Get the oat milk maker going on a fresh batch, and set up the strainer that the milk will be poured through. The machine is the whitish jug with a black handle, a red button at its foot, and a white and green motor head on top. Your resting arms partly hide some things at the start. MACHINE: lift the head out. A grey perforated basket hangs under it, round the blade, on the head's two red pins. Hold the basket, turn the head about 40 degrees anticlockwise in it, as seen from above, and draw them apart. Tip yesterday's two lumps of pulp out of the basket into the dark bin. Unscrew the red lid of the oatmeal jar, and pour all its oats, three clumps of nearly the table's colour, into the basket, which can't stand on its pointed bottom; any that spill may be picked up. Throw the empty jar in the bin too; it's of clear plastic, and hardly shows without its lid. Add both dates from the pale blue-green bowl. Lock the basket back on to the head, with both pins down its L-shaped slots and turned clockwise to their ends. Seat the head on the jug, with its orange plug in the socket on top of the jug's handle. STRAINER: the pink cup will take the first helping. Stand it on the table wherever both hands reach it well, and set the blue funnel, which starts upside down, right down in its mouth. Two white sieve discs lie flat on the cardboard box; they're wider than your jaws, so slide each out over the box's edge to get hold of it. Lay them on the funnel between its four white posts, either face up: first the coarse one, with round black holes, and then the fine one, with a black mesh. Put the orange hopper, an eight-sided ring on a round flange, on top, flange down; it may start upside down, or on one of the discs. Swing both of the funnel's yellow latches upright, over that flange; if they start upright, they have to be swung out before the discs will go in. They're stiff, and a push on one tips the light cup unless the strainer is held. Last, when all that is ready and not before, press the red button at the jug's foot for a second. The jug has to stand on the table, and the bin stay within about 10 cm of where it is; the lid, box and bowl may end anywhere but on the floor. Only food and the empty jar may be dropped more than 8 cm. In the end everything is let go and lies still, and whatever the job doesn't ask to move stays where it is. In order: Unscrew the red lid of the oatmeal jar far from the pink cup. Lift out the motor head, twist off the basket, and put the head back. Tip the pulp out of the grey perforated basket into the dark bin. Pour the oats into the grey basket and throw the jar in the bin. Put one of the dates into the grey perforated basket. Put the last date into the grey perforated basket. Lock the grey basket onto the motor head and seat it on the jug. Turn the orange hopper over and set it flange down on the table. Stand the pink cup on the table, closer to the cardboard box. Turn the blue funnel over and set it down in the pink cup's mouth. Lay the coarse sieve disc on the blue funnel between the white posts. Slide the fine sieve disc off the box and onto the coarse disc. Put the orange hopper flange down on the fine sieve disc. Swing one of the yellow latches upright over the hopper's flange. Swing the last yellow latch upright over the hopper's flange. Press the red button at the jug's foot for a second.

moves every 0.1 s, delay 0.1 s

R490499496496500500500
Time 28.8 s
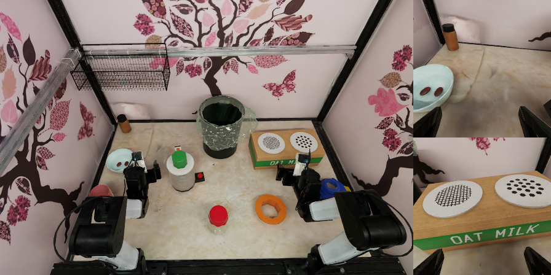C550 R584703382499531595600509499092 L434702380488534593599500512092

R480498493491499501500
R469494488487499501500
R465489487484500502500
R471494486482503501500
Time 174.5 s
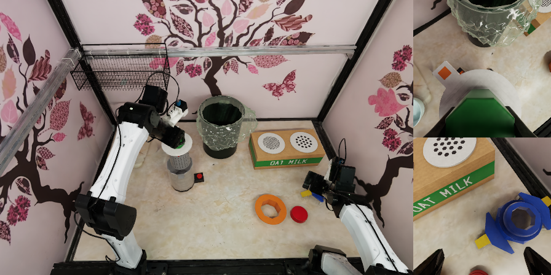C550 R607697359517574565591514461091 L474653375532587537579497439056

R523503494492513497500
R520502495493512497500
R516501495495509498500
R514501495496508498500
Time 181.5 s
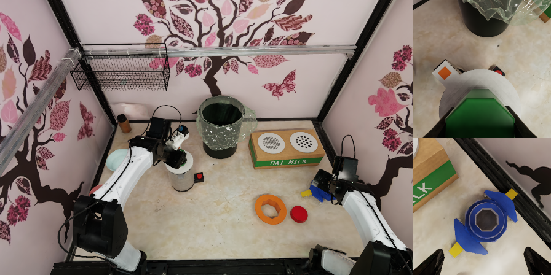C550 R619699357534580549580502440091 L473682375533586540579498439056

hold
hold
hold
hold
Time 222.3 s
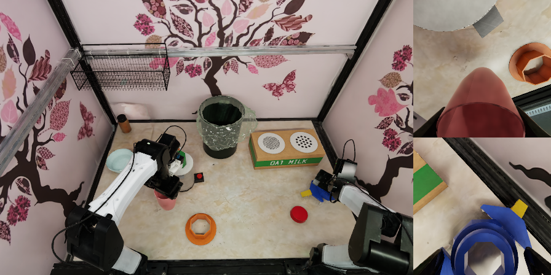C550 R628713365535579551579505438091 L464686341501600498587498451076

L542491500500511498500
L533491499500509498500
L532492501500508498500
L534493502501509499500
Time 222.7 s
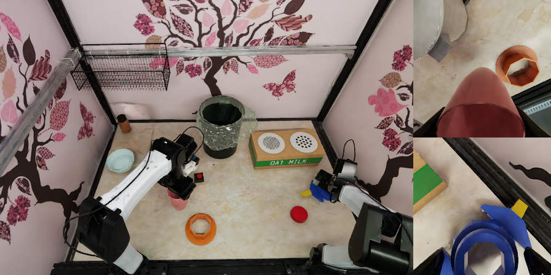C550 R628713365535579551579505438091 L476686341501600497581497441076

L542494505501511499500
L533495502501509499500
L532495505501509498500
L534496507502510498500
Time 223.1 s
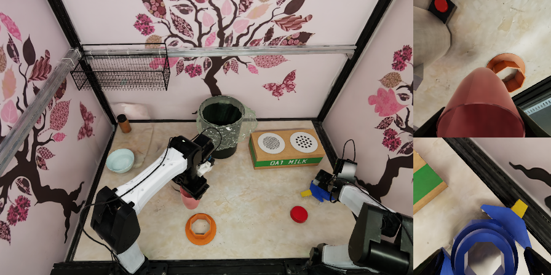C550 R628713365535579551579505438091 L487686341501600497574497433076

L542496511502512498500
L534497506502510498500
L533498507502510498500
L534498509502511498500
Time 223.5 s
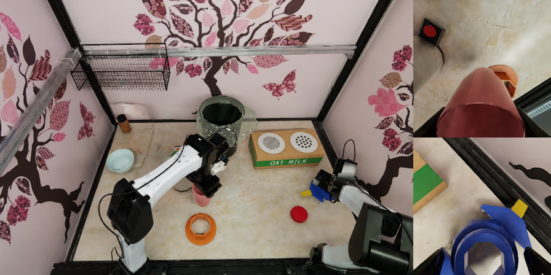C550 R628713365535579551579505438091 L498688344501600497568497426076

L542499513502514497500
L532500509502512498500
L531501506501512498500
L534501508502512498500
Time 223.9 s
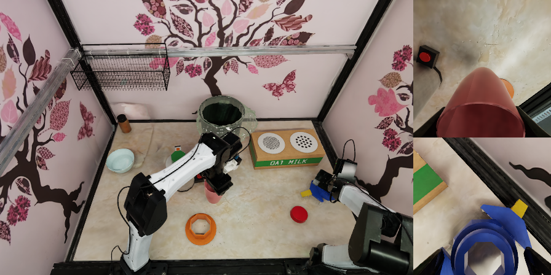C550 R628713365535579551579505438091 L509690348502600498560498420076

L543501513503514497500
L532502508502512498500
L530504506502513499500
L531504507502513498500
